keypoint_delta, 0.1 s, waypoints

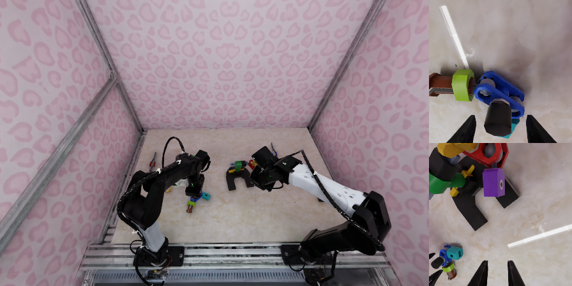R 174 731 396, -22 93 28, 81 34 -48, 20. L -96 814 391, 1 100 -4, 17 3 98, 53. Camera 872, -1 75 66, 100 1 0

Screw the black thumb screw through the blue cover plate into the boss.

R500500500504501498496499502 L499507501495501499495497490
